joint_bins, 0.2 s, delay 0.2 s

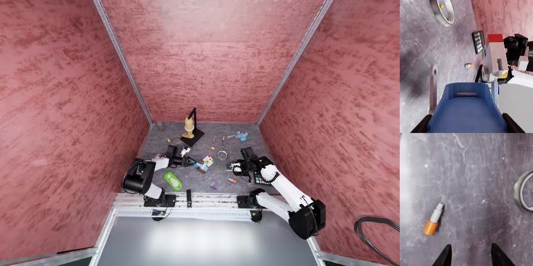R joints 21 57 43 -57 -12 -71, 179 -201 115, 21 30 -93, 97 3 23, 39. L joints -13 87 30 2 70 -22, 225 93 108, -1 -96 -28, -27 -27 93, 68. Camera -130 52 873, 64 0 -77, 1 -100 1

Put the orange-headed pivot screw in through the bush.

122 120 121 127 125 135 104 128 128 128 128 128 128 74
